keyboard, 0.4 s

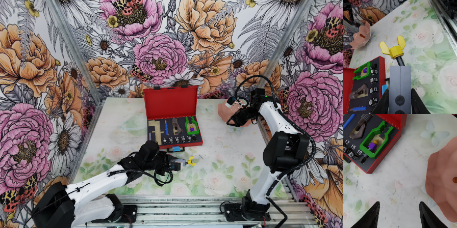R 339 704 557, -42 85 30, 70 10 70, 58. L 24 730 324, 79 55 27, -7 53 -85, 30. Camera 881, 1 76 65, 100 -1 0

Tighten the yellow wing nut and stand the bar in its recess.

R> a58 r15 s73 i12 q24 j7 x1 L> d1 x30
